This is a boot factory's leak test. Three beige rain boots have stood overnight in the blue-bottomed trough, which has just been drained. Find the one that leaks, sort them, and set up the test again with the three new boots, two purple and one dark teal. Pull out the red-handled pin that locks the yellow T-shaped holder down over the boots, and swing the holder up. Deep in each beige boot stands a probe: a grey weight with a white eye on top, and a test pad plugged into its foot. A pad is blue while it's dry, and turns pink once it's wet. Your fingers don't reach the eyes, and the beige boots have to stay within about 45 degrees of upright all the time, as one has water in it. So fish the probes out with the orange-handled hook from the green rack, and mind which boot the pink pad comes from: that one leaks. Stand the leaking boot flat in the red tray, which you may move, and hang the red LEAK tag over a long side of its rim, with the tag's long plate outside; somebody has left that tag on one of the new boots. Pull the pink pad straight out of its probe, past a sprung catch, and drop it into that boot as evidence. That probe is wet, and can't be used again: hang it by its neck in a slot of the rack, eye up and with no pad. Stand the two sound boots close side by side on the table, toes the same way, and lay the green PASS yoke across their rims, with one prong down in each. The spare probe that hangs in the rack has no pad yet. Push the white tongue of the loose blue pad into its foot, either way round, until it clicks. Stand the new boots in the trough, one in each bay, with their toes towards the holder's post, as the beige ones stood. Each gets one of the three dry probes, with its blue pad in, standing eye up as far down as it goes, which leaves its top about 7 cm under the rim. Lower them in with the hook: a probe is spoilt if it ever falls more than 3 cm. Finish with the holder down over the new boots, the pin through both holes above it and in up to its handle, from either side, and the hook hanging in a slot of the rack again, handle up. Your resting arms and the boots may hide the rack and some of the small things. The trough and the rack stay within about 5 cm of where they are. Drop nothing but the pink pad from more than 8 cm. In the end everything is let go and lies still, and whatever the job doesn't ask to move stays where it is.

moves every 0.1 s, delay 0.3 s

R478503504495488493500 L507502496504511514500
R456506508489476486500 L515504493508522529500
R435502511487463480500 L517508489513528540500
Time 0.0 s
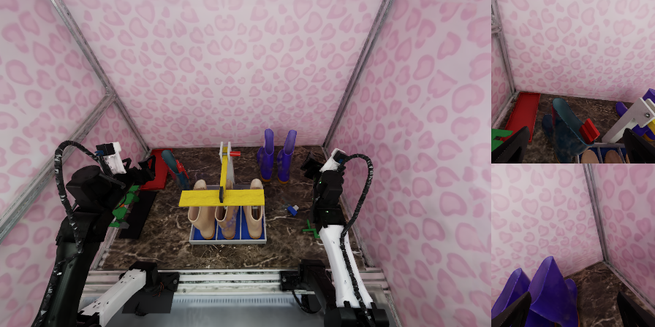C550 R569631368529501596589536473093 L408618354506514599597474497093

R422494511487455477500 L519506485518531544500
R421488508490451477493 L519505481524531545493
R423489505492449478493 L520505478528531545493
R428493502493448479485 L523507475533530544478
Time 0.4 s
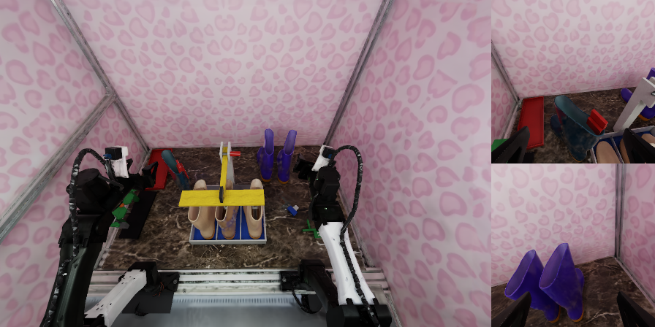C550 R557632372508509599597524490093 L408622354517515597599497483093

R430497499494448480489 L525507471536530543482
R433500494495447481484 L526512468538529542473
R435502490496447482489 L526514464539528541482
R440505488499447482485 L528518460539527541475
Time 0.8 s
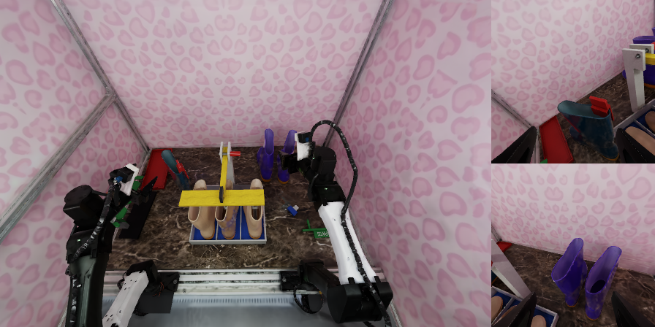C550 R534628378465520591593505535079 L411627347537504593584541465075

R442508486501447483490 L529523458538526541484
R446516483503448483491 L529527457536525540487
R448522480504449484495 L527530458533524539494
R453521485506456487494 L520527465527518533493
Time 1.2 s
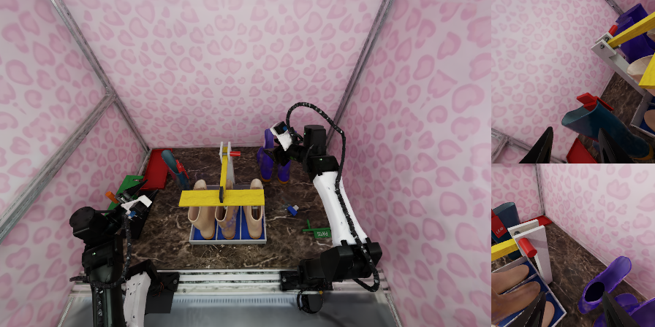C550 R514626381430532564565491575059 L417635338557493582554578469042

R457516492507463490500 L514523472521513527495
R473510491504475494500 L510515482514509517500
R487506488501485497500 L507509490507507510500
R497504484497492499500 L504505495503505504500
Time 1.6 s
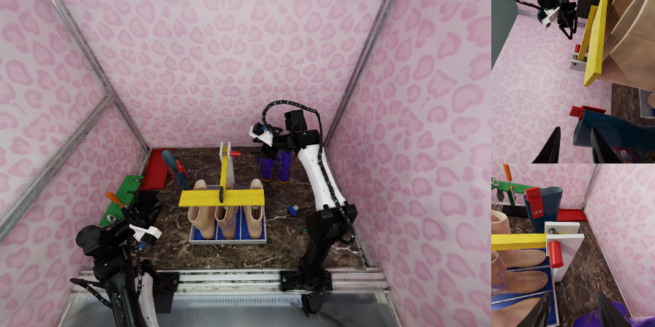C550 R496631381415543531523477595050 L423644327573494568518598489030

R499499486497495501500 L502503497
R498497489498496502500 L501503499
R498496491498496502500 L501503499
R498496493498497502500 L500502500497500498500
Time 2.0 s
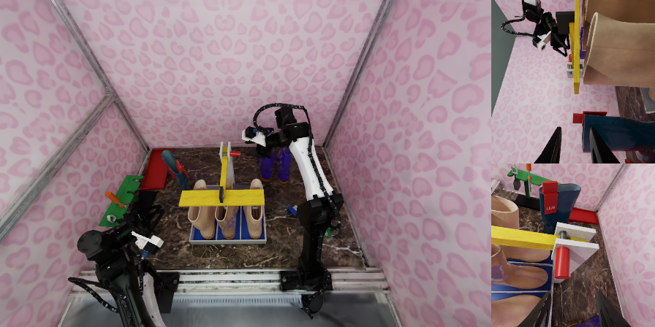C550 R492634381414546521508473596050 L425646323577496564506600498029

R499497495 L500502500498500498500
R499503499
R500505501
R500505502
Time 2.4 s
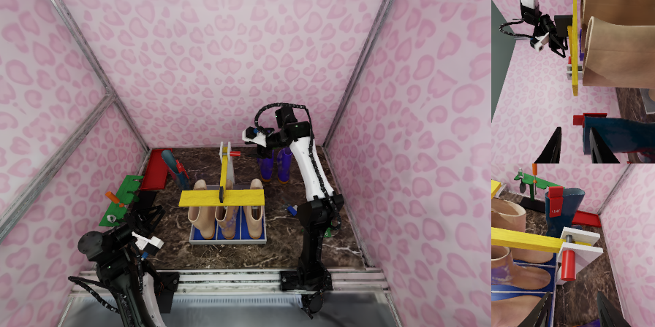C550 R491632378412545518505473596050 L426647323578497562505600499029

R500505502
R500504502
R500503502
R500503502
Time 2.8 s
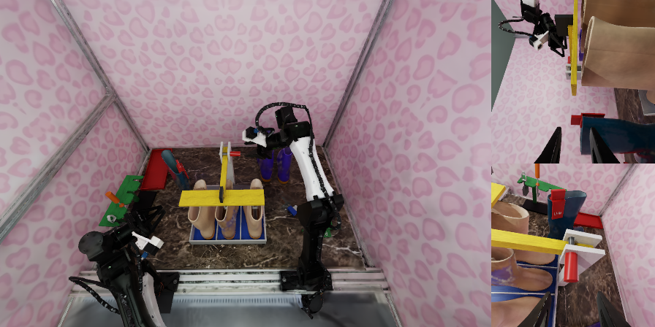C550 R491632377412545516505474597050 L425647323578497562506600497029

R500502501
hold
hold
hold
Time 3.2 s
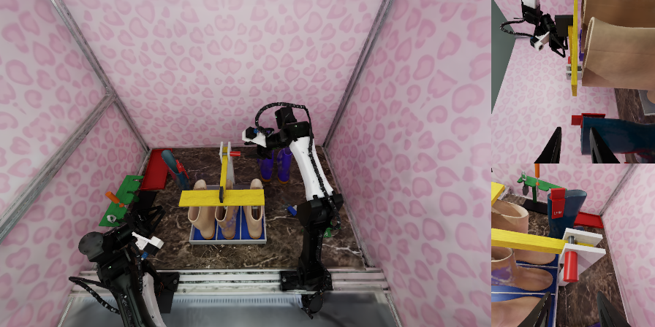C550 R491633378412545516505475597050 L426647323578497562506600498029

hold
R490501505503501502500 L505500511499498501500
R480503509505502504500 L511501521499497502500
R475504506504501503493 L525497519499504502500
R474495502506501503493 L529498518499507502500
R479489498506501502489 L517498514500503502500
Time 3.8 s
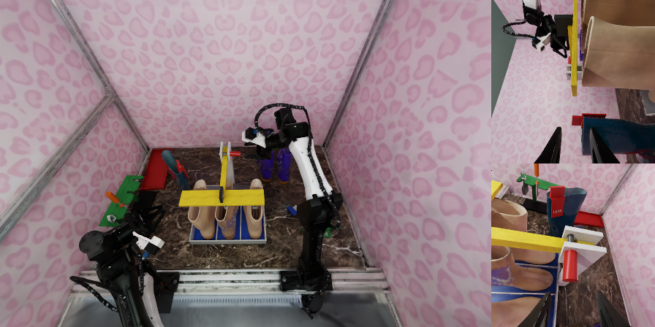C550 R490636379412545515505477597050 L427647323579496561506600499029

R482495496504501501492 L504495511502498502500
R490492497503502500500 L496491508505495502500
R496488498504502501500 L497490504505497502500
R500484499505502501500 L498490503505498502500
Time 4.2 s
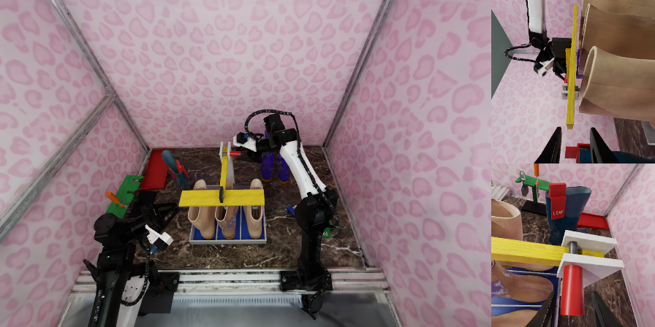C550 R482642379411544513503479598038 L437648326586498551507599492029

R501484499505502501500 L499490502505499502500
R502485498505502500500 L499492501504499502500
R502485497505502500500 L499496501
R502486497504502500500
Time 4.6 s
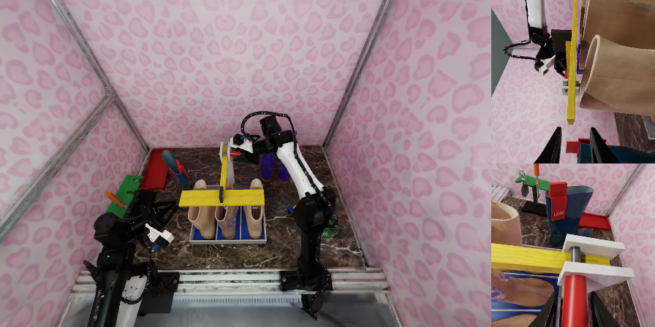C550 R479643379411544512503479598036 L436647327584498554506600494029

R501489497503501501500
R499496499
R499502501
R499505501
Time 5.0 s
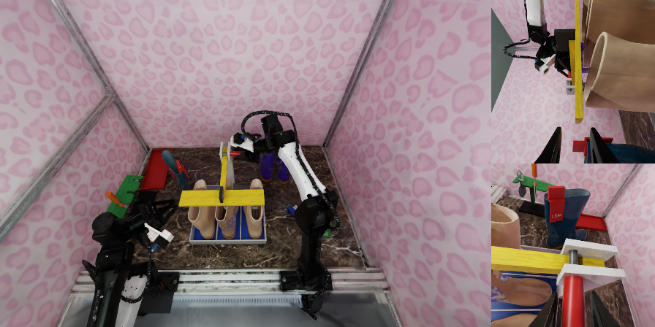C550 R480640379411543515505476597036 L436646328584498554505600497029

R499504501
R499504501
R499503501
R500503501
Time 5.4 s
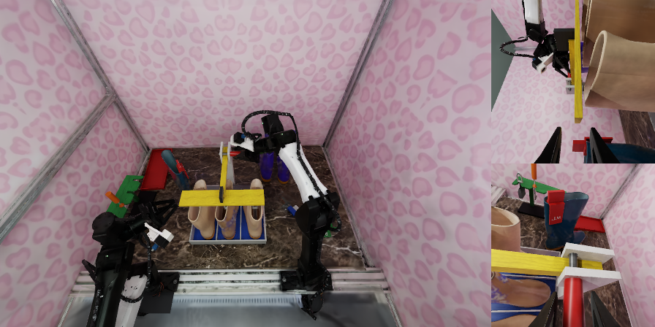C550 R480639378411543516505475597036 L436646328584498554505600497029

R500502501
R500502501
hold
R500502501
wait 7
R500500500500500500464 L503498506501498500500
R500499500500500500464 L505497511501496500500
R500499500500500500479 L509497514501497500500
R500499500500500500479 L510497514502497500500
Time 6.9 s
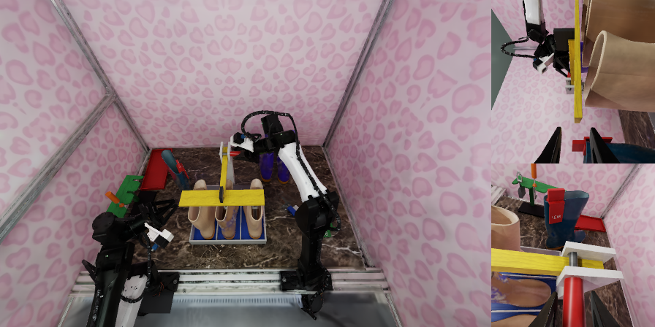C550 R480639378411543516505475597028 L436646328584498555505600497029

R505500498500499500479 L510496514503497500500
R511500497 L511495513504497500500
R515500497 L512496511503499500500
R519501496 L514497509502500500500
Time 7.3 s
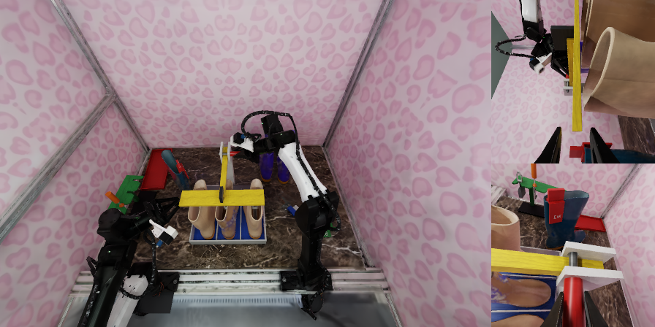C550 R480639378411543516505475597021 L439646330584499555505600495029

R520500495 L509496506
R521500495 L505494503504499500500
R521500496 L500492502505499500500
R522499498 L501492501505500500500
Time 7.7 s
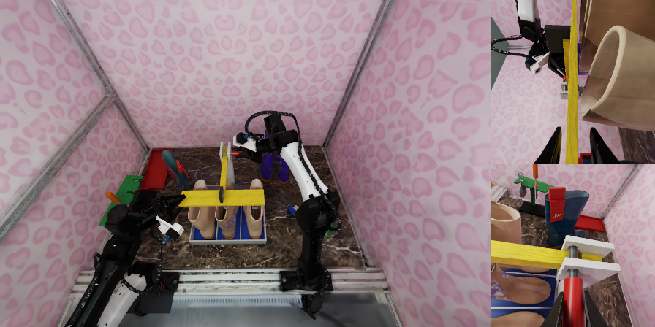C550 R483639379411542515504475597021 L444648333584500554505600493029

R517499497 L501493500504500500500
R512499497 L501494500504500500500
R506499497 L501495500503500500500
R504499497 L501496499
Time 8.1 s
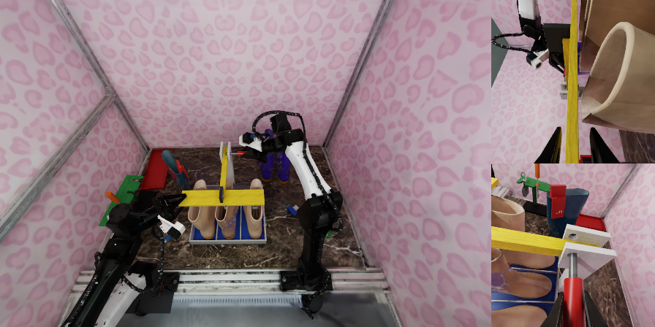C550 R488640379410542514504476597021 L444647334584500555505600493029

R504499497 L501498499
R504499498
R504499497
R504499498
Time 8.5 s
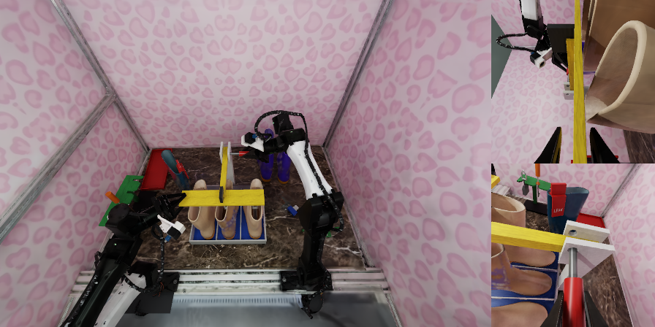C550 R489640379410542514504475597021 L444646334584498555505600496029

R502499498
R502499499
R501499499
hold
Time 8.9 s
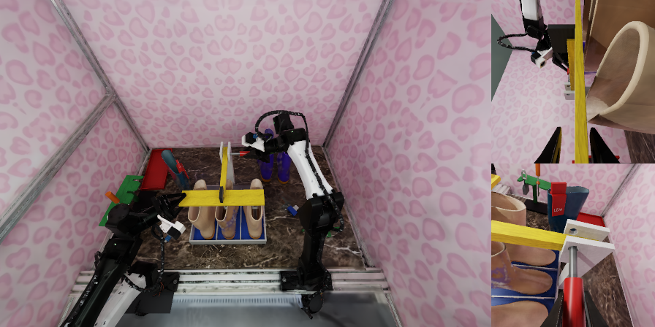C550 R490640379410542514504475597021 L444646334584498555505600496029

hold
hold
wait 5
R498499499
R498499499
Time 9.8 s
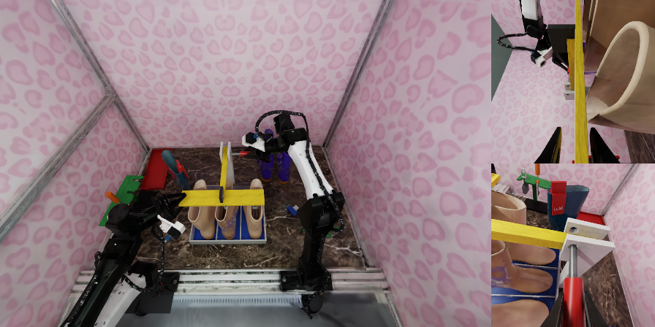C550 R490640379411543515504476597021 L444646334584498555505600496029

R498499500
hold
L501489500493502495500
L502477500486504490500
L502464503482504486500
L502458505481505484500
L501448507482505482500
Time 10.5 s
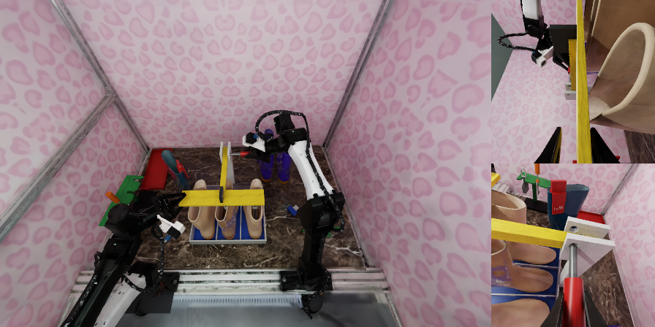C550 R491640378411543515505476597021 L444644334584498554506600495029

L500443508483505481500
L499435515479505478500
L499430521475506475500
L499427531471507472500
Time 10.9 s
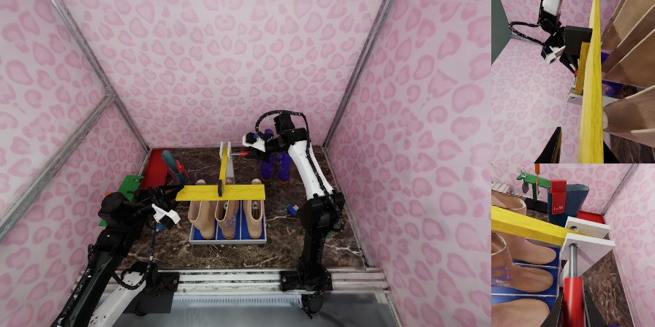C550 R491640378411543515505476597021 L445634336586497551519595474029

L499429537468508471500
L499435543466509471500
L498440547465509471500
L497450552464509472500
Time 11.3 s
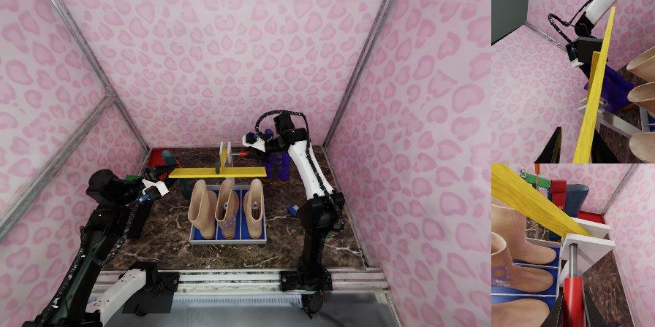C550 R491640378411543515505476597021 L445615345587491548536578448029

L496456554463509472500
L496463557464509474500
L495468558465508475500
L494476553469507478500
